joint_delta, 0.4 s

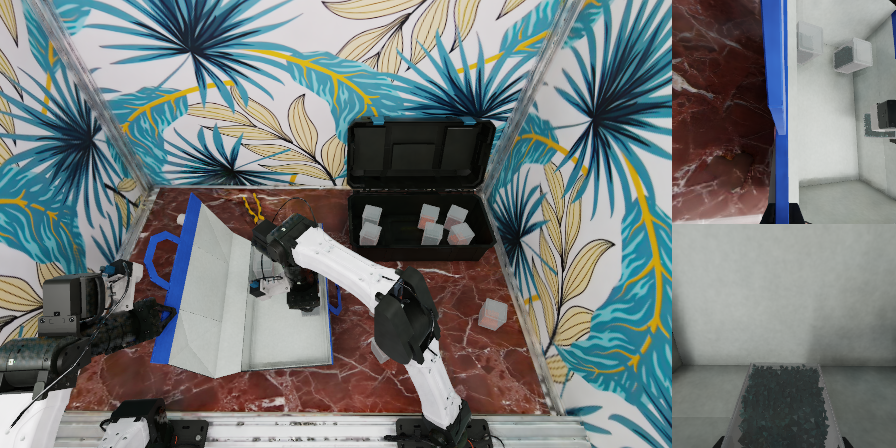R joints 51 121 114 -86 5 -44, 264 -8 132, 1 -9 -100, 100 8 1, 50. L joints 3 39 59 -70 22 -18, 177 248 245, 60 -34 -73, 7 -88 47, 5. Camera -111 -66 884, 62 -1 -78, 0 -100 1

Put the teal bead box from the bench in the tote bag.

R492501382619500492489 L500500500500500500495
